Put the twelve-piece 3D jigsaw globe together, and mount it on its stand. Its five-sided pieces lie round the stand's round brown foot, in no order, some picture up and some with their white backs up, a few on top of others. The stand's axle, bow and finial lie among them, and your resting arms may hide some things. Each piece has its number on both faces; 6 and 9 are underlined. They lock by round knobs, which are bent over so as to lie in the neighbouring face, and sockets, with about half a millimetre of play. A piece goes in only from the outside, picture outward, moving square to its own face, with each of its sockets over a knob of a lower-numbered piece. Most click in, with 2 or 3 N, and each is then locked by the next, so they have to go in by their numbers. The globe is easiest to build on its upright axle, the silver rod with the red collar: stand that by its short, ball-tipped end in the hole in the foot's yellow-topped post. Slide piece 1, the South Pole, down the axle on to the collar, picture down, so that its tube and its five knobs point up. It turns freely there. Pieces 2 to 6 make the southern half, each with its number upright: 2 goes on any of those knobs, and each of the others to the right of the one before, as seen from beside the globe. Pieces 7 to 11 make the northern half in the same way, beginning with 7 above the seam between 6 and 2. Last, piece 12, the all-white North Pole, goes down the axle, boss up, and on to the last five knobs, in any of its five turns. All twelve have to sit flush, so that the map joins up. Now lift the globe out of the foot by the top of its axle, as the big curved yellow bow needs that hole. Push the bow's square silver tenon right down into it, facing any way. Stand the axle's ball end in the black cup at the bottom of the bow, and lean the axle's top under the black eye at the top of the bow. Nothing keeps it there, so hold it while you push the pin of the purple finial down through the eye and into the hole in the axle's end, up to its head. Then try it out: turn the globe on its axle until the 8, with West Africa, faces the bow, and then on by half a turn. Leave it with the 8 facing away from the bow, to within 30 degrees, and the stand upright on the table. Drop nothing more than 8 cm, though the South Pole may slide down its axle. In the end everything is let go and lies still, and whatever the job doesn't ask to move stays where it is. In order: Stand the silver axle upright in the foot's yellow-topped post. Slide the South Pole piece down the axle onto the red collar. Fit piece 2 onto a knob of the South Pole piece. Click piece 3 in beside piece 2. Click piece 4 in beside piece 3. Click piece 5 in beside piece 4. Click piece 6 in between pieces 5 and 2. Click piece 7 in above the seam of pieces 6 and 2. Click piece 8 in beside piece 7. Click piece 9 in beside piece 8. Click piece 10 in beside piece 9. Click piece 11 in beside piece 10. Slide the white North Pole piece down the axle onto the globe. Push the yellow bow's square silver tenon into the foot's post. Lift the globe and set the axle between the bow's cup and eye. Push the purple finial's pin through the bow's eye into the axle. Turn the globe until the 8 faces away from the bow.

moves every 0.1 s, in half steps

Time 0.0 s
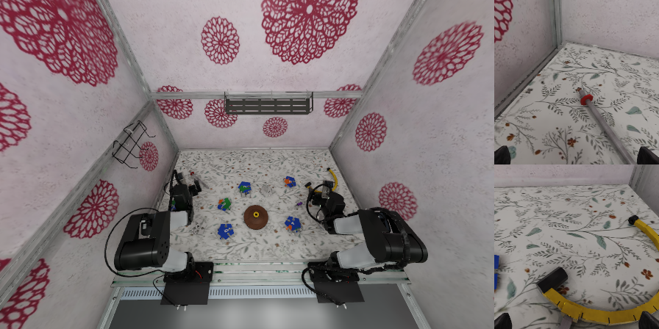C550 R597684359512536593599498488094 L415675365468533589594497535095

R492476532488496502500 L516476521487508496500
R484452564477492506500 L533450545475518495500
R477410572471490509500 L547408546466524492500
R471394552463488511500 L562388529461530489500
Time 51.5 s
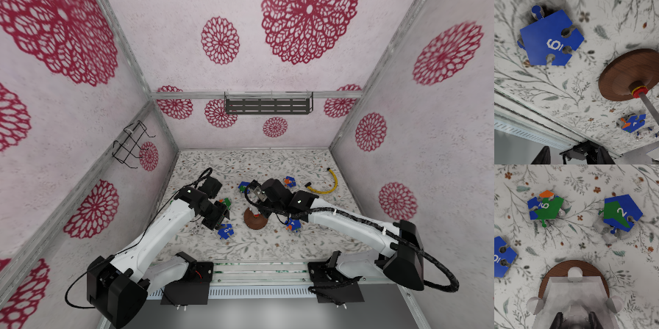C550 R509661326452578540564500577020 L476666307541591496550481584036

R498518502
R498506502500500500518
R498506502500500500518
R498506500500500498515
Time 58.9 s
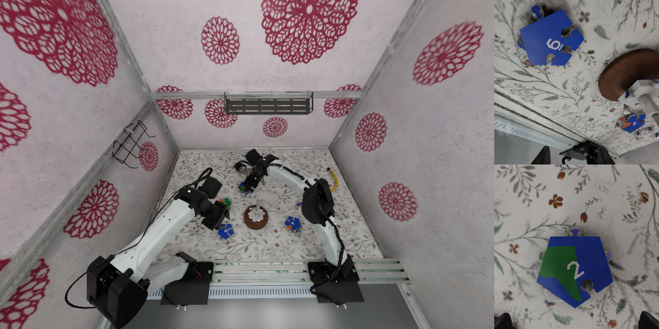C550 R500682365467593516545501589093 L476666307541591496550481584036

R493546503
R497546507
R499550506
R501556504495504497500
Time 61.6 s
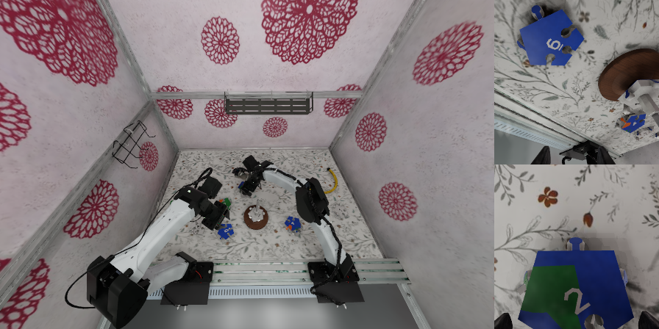C550 R498694366468594515546501589093 L476666307541591496550481584036

R494504503
R494504503
R496504503
hold
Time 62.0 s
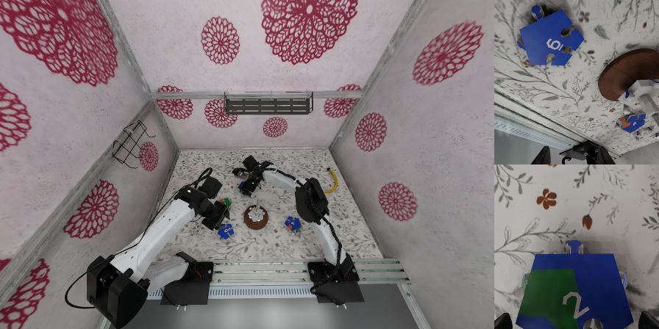C550 R497694367468593516546501589093 L476666307541591496550481584036

hold
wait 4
R496496501
R496496503
R498496502
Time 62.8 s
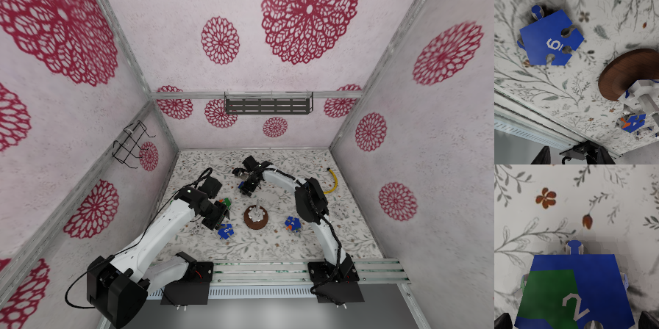C550 R497695367468594515546501589093 L476666307541591496550481584036

R498496500
R498496500
R498496500
R498496500
hold
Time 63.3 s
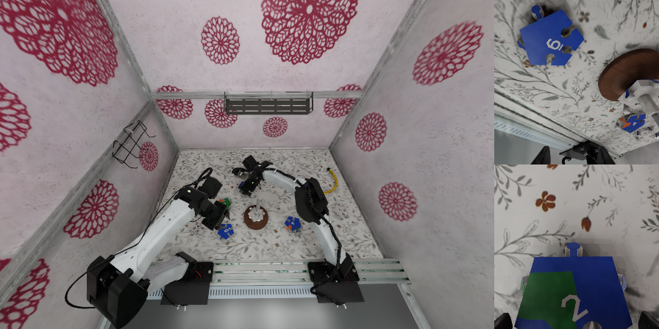C550 R497694367468593516546501589093 L476666307541591496550481584036

hold
hold
R502500498500500500460
R500500498500500500460
R502500498500500500460
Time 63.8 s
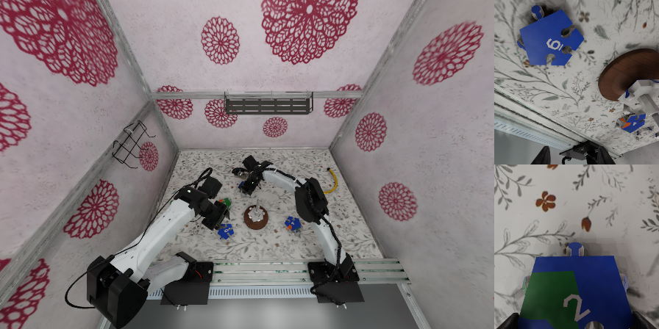C550 R497694367468593516546501589080 L476666307541591496550481584036

R502500498500500500460
R502500498500500500460
R502500500
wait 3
R502478498 L515466515509512496500
R502458498 L530432531517524491500
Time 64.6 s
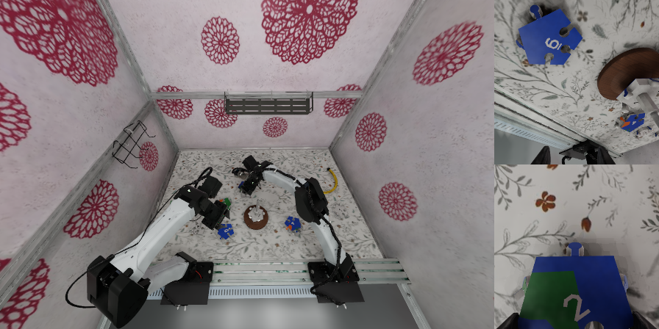C550 R497694367468593516546501589080 L477664308542591497551479583036

R511422502505506505490 L543404543524534487500
R518390509510510510490 L544400539526540485500
R530364507518516521490 L541406525524542487500
R540344505526520530490 L540410517524546487500
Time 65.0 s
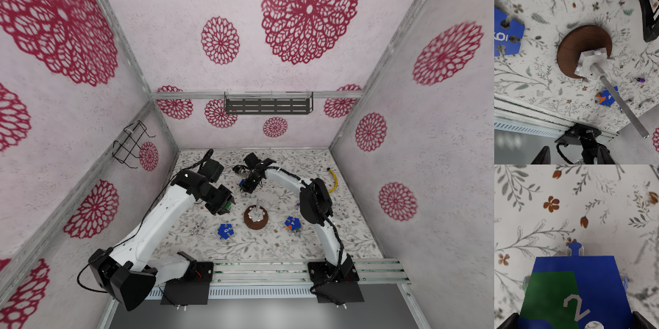C550 R500685365466592519548500588080 L484647317549587504561463570036

R553344502531524537490 L541410513524546487500
R549350509536526542490 L541410511526546487500
R545364504537526544490 L540412505528546489496
R540372499537524544490 L539414503528546489500
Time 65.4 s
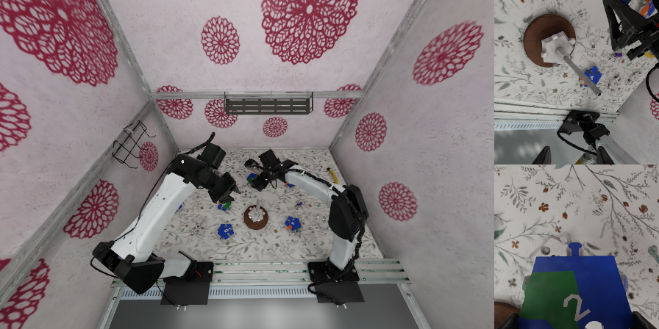C550 R510669362457583535558497581080 L490631321555583507570449551034

R543378492537524546490 L537420501528546489500
R546378487539522548490 L537426501528546489500
R550384483539522548490 L537442501529546491500
R547388481539520548490 L539454503529544491500
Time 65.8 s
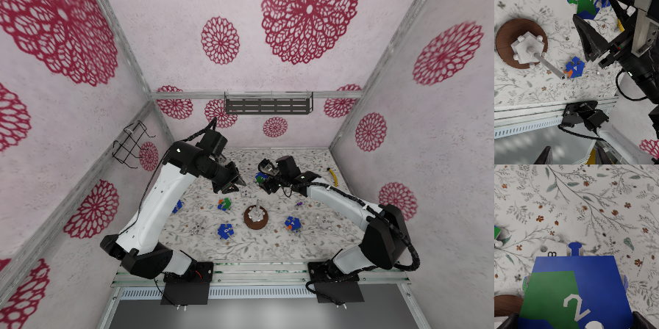C550 R521658356449570550567496574080 L495619324561579507574439529033

R529404492534514540490 L533472502523536494500
R530414488534514540490 L536480509523536492500
R535420481534514540490 L541482515525538491500
R533432482529512535490 L539484515523534492500
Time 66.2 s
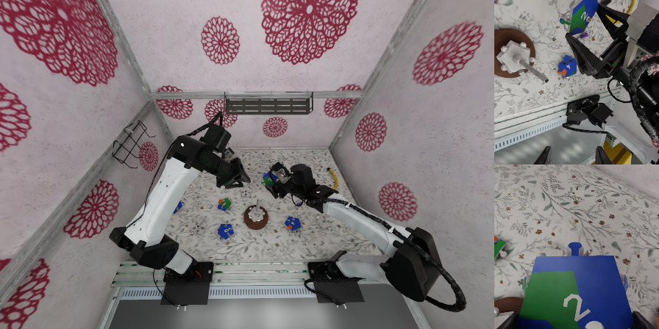C550 R528654350444557560572498569080 L499617326564577505576436512033

R536424477532512539490 L544490520527536491500
R540422474536512542490 L549494523528538489500
R534436477531510537490 L545492522526532489500
R517436493526506528490 L555494530530536486500
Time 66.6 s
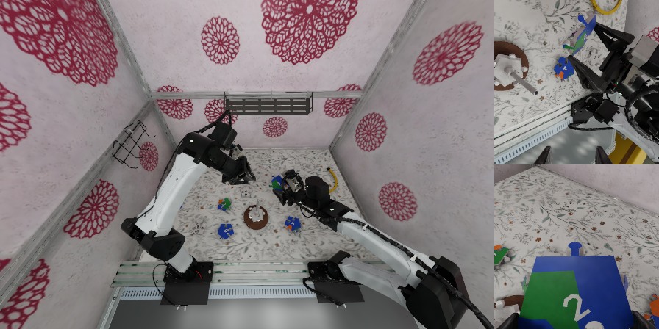C550 R535651343441544568576501565080 L504618328566575502575434497033

R498434513520504521490 L560496538536540485500
R494446513517502517490 L569498544541544482500
R496454511513502514490 L574504545543546482500
R498456511512502512490 L557496532536536483500
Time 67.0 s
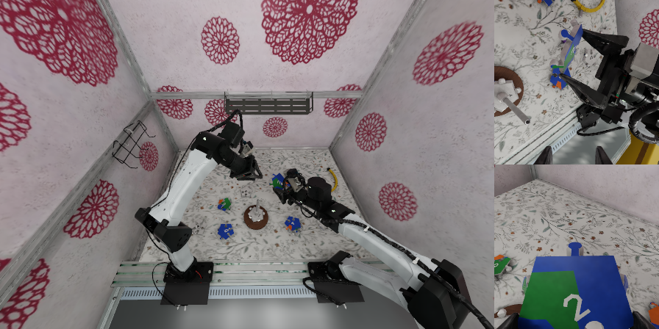C550 R535648344440540570576501565080 L510620333568573499571433479033

R498460509512502512490 L555492530536534483500
R500464508510502510490 L552488527534532484500
R499468506510502508490 L554490527534532484500
R501480504505502505490 L544492520528526485500
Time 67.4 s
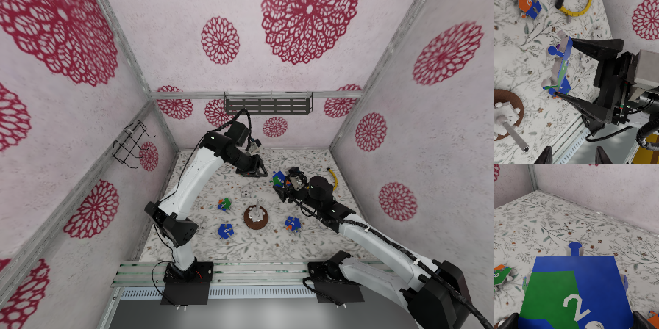C550 R535645345439534572577502564080 L516622337571570497564434462033

R500488502 L540492517524524487500
R500494502 L536490516524522485500
L537492515522520488500
L537494513520520488500
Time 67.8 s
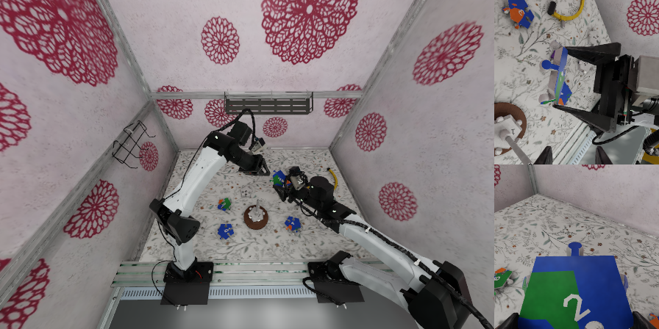C550 R534644345439533572577502564080 L518623339573569497560435454033

L537494511520520488500
L535494514520520488500
L533490512520518486500
L530486509518514488500
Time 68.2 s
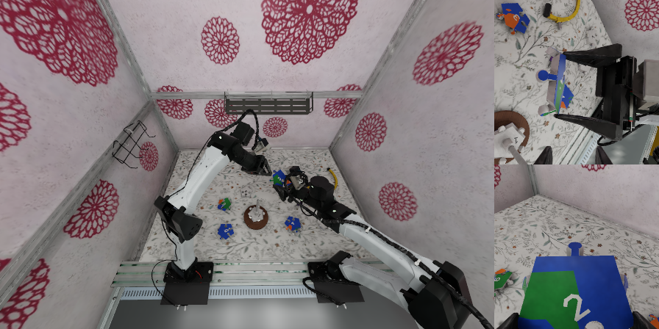C550 R534643345439532572577502564080 L521625340573568495556436448033

L525484505516512489500
R500504500 L523486504514510489500
R500506498 L521486504512508490500
R500506498 L519486505510508490500
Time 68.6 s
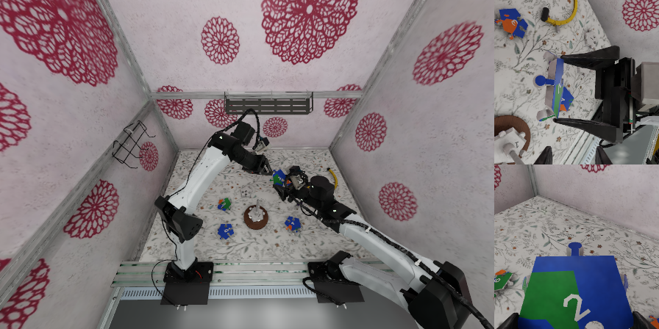C550 R534643345439532572577502564080 L522624341574567496555436445033

R500504498 L519488503511508492500
R500504498 L516490501509508492500
R500504498 L513494502505506495500
L507496503
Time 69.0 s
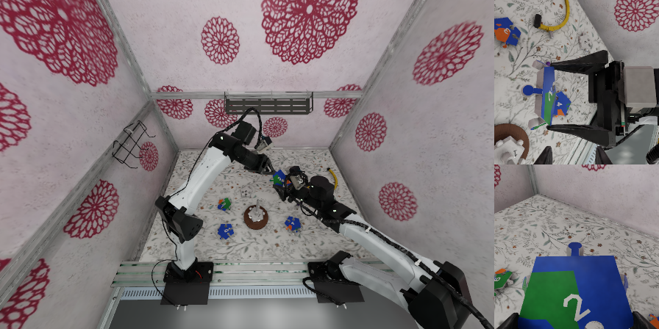C550 R534643345439533572577502564080 L524623341576565496551437441033

hold
hold
hold
L498496500
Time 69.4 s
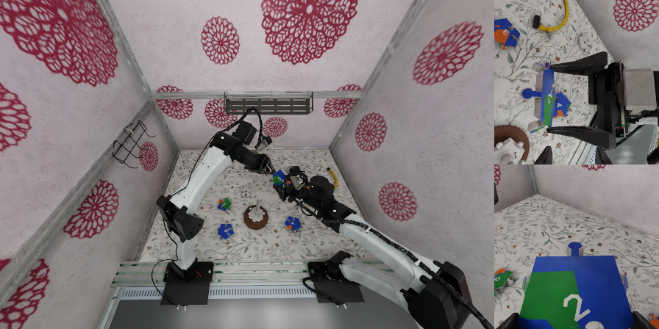C550 R534643345439533572577502564080 L524623341576564496550437441033

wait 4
L498502498
L498502498
hold
L498502498
hold
hold
L497528515498498498500
L495548527497496496500
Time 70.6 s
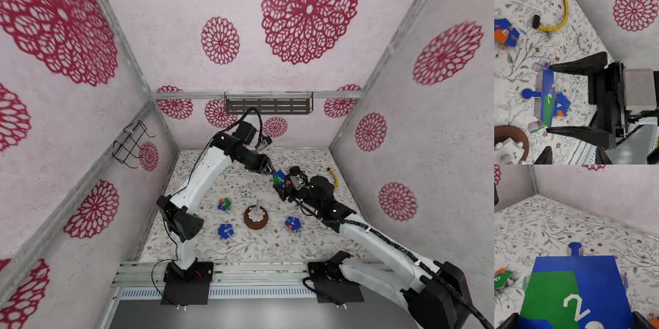C550 R534643345439533572577502564080 L524623341576564495550437441033

L494560534497496494500
L493532530502496491500
L500504524510498488500
L507494517510500488500
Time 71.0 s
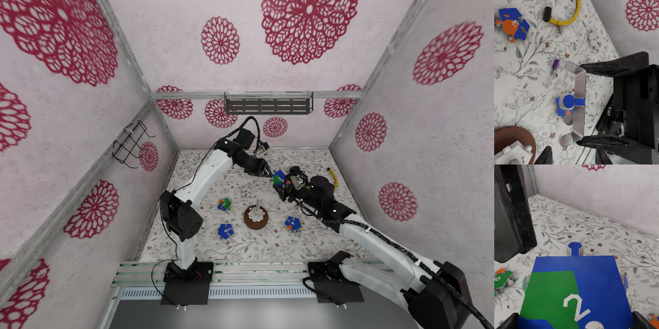C550 R534643345439533572577502564080 L523634345576565494551434445033

L516498507508502490500
L519498503507502493500
L520502498505500495500
L514502499
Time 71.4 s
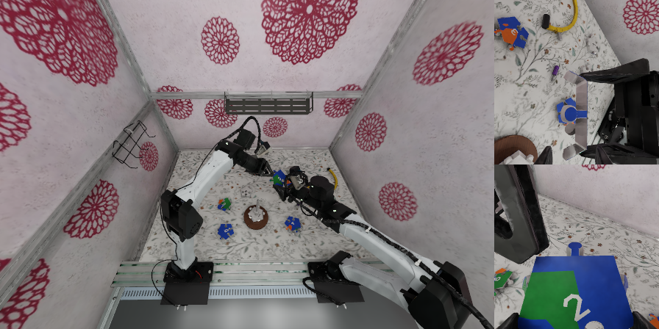C550 R534643345439533572577502564080 L525635347578563495550434443033

L516506497
L516504497
L514504497
L516508499
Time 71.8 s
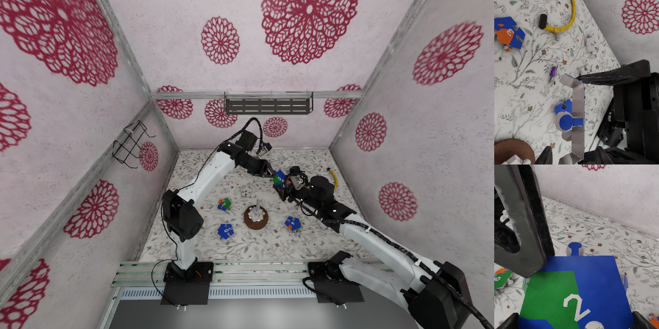C550 R534643345439533572577502564080 L527636346578562494549434443033

L516508499
L513508502
L509510502
L503508504
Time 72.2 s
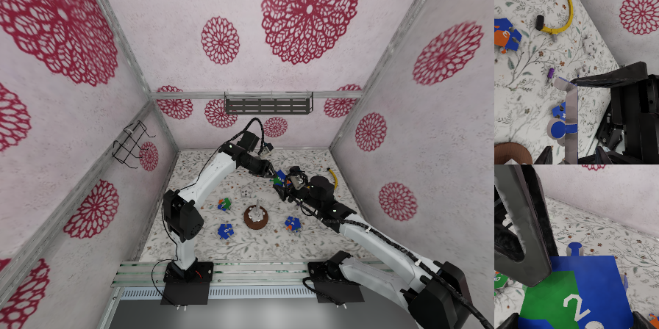C550 R534643345439533572577502564080 L528636346579562494548434442033

L503508504
L503508504
L503508504
L500506502
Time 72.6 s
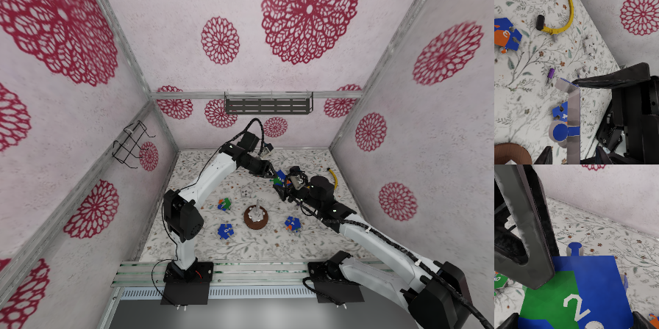C550 R534643345439533572577502564080 L529637346579562494548433443033

L500504502
hold
L498494502
L498494500
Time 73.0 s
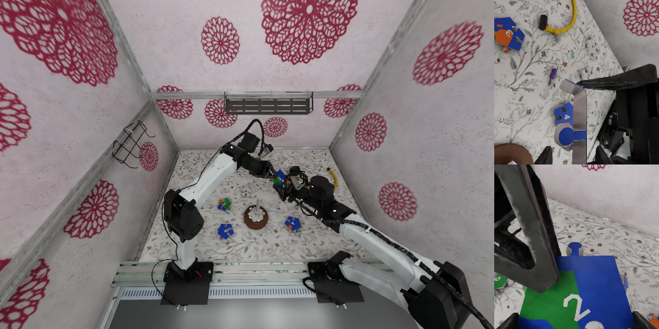C550 R534643345439533572577502564080 L529638346578562495549434444033

L498494498
L500494498
L500494498
L500494498
L500494498
L500494498
L500494498
L500494498
L500494498
L500494498
L500496498
hold
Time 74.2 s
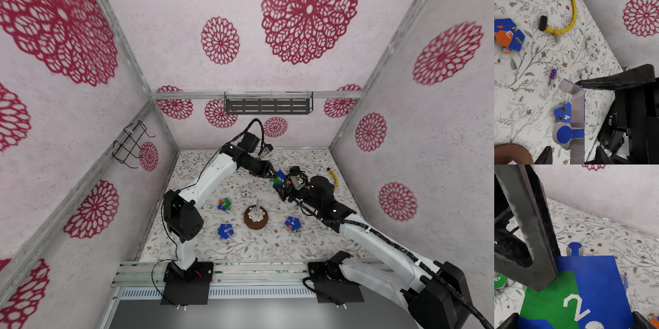C550 R534643345439533572577502564080 L529637346578562496549434443033

hold
hold
hold
L500500500500502500468
L500500500500502500468
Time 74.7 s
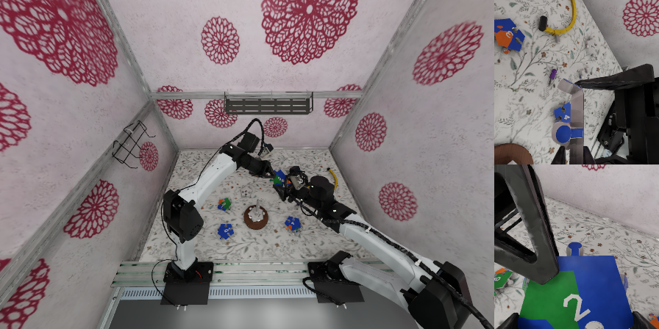C550 R534643345439533572577502564080 L529637346578562496549434443011

L500500500500502500487
L498502502500500500493
L498502502500500500493
L498502502500500500493
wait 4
R500500500502498500515
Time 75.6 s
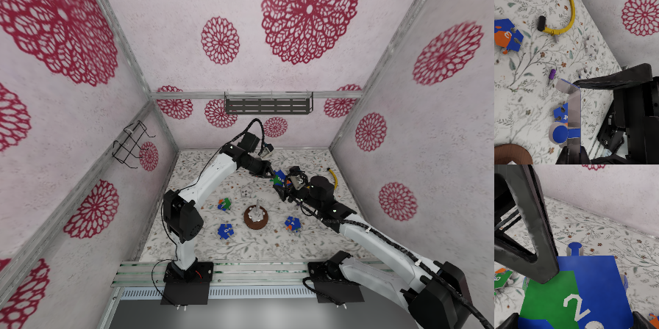C550 R534643345439533572577502564080 L529637346578562496549434443008

R500500500502500500515
R500500500500498500514
hold
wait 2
R508498490
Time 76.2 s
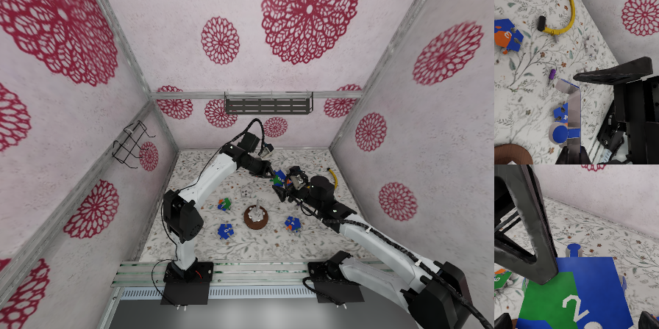C550 R535643345439533572577502564093 L529637346578562496549434443009

R518494478
R524490467
R529500460
R527512460491498496500
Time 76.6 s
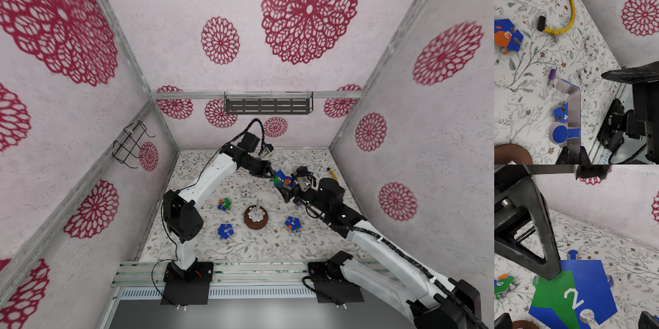C550 R538637341439527574577501564093 L529637346578562496549434443009

R528520462489500494500
R517528472486498492500 L497512472504502509493
R509532482486498492500 L494526444506506519493
R502534491487498494500 L489530431509506525493
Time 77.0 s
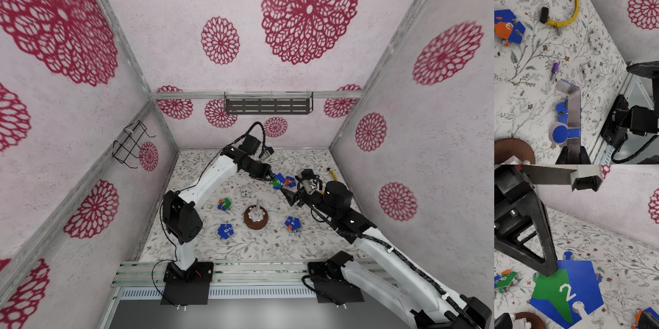C550 R541636338439528574577501564093 L529640342575566494551437442009

R501532496489498494500 L483524420513508526493
R501528496489500496500 L473522424517508527493
R502528498491500496500 L471520444515504524493
R502524498491500496500 L465526445515504526493
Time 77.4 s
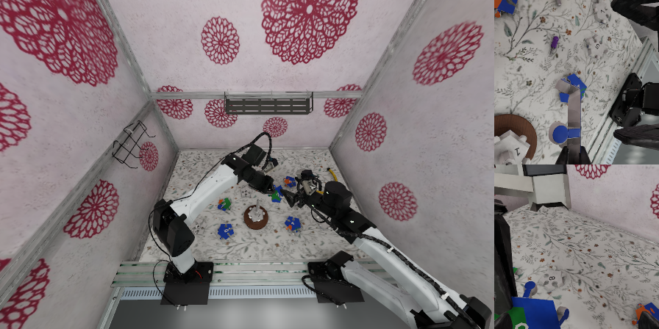C550 R541638337439530573577501564093 L527643330567574494554446435009

R500518498493500497500 L461534442516506530493
R500510500 L465530454513504524493
L462526450515506526493
L456530449517506527493
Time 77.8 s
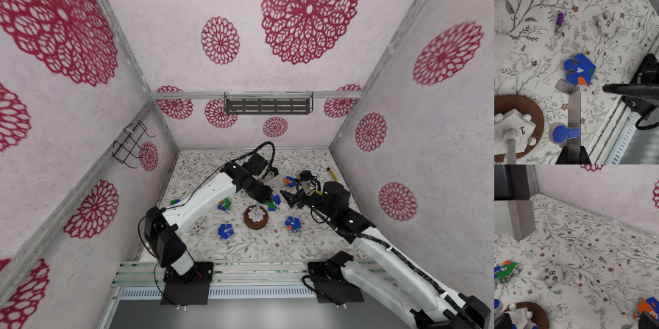C550 R542640337439533572577502564093 L523648321558581496556456430009

L454532450515506528493
L447534447518510529493
L442536450520510531493
L445536457518508529493
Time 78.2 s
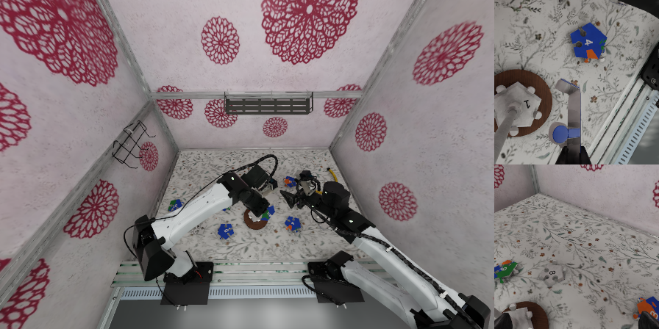C550 R542640337439533572577502564093 L516653311547588499555469423009

R484500501498490488493 L450540463520512533493
R470502502494480477493 L454544470523514534493
R458498502494472469487 L458552473528516540493
R455486498496466466491 L461552479530518541493
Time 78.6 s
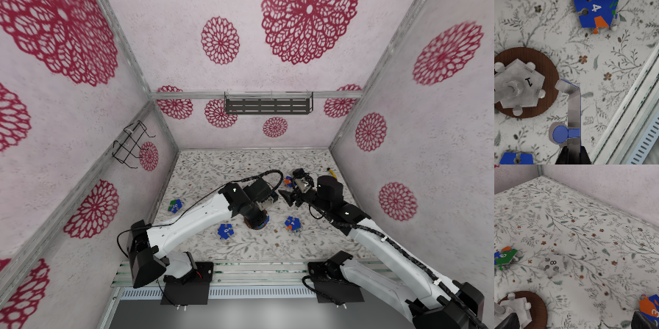C550 R538642339439543566572497569081 L512659305534594503550485415009

R453488490498462466487 L470546489532518539493
R455496486495460464491 L473542499534518538493
R456502482493458465487 L478542502536520538493
R457504479491458465491 L480546504534520540493
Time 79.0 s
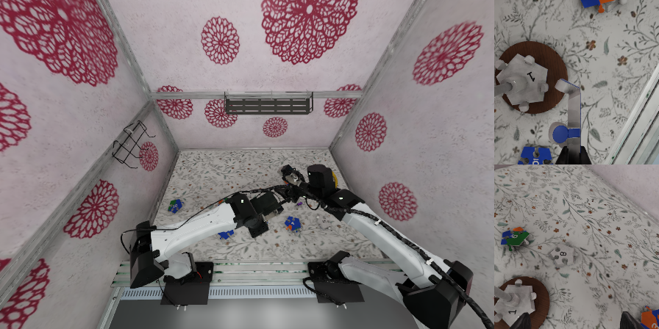C550 R531642340436556553558489581064 L511663301522596514539504408009

R461506475492456467487 L485552507534520542493
R462508472490454467491 L488554510534520542493
R464510468490452469487 L488552512536520542493
R463510466488452470491 L488550514538520542493
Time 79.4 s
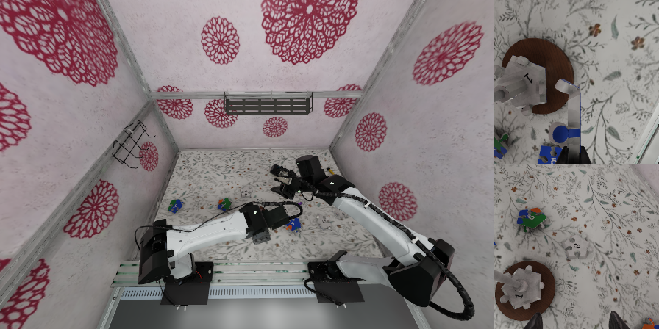C550 R525643339436568537538485591047 L511670300509596525524523406009

R464510460487450472487 L490546514538520540493
R466510458485450474491 L493546516540520539493
R469510455485448476495 L489532516530512531493
R470512451483448477500 L485520519522504522493
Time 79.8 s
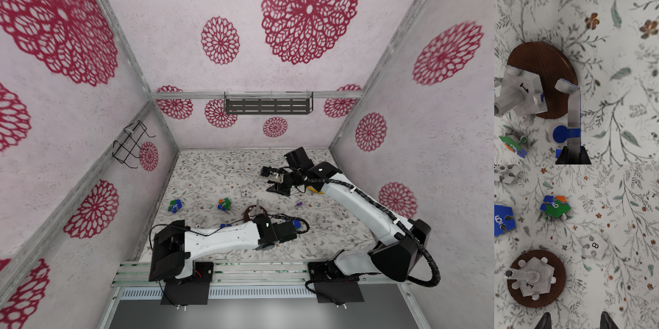C550 R519644337439577520515487598037 L512676299499593537509537407009

R474512448482450481500 L482508522517498515493
R478510449483454483500 L483506517514498512493
R486508450483460487500 L483508515512498510493
R492504457486470490500 L484508513510498510493
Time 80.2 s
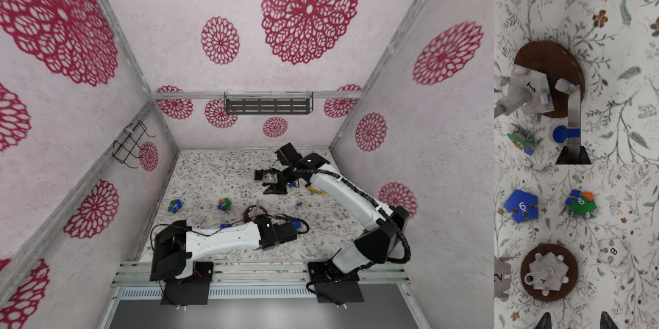C550 R516645334443582505495491599037 L512676301498591541508541409009

R494504456486474492500 L485508509508498509493
R492502459484474493500 L489506506505498507493
R486502460484472493500 L490504502503498506493
R486504460484470493500 L494504499
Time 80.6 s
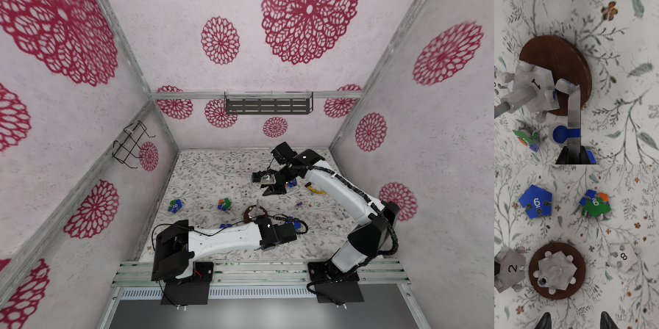C550 R514646332445584497485494599037 L511676302495590544507544410009

R491504461485476495500 L495502497
R497500464487484496500 L495502497
R500498467489490498500 L498502498
R501496471489492498500 L498500498
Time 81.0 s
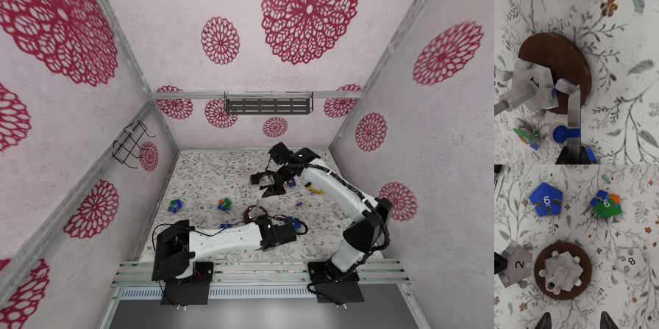C550 R513647331447584492479496598037 L510677302494590544506544410009

R499496474489492498500
R499494474490494500500
R498496480492494500500
R499500486494496499500
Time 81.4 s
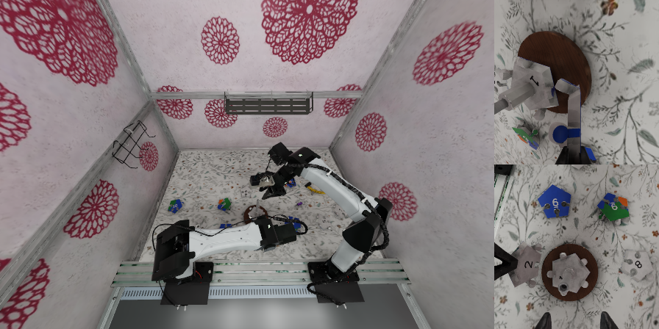C550 R513646328447584488476500597037 L510677302494590544507544410009

R500500492
hold
hold
hold
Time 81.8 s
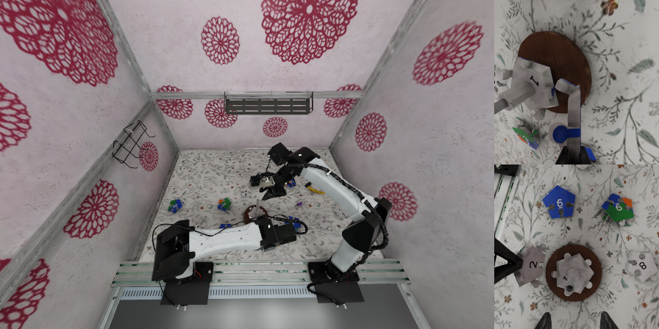C550 R513646327447584486476501597037 L510677302494590544507544411009

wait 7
R492516500
R485526495
R482534493
R487526496
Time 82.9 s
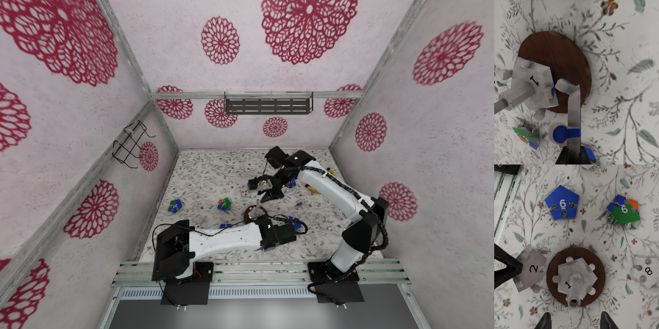C550 R511650326448584484473502596037 L510677302494590544507544411009

R490516502502506500500
R493514503502508500500
R494516501502506500500
R494518499502506498500
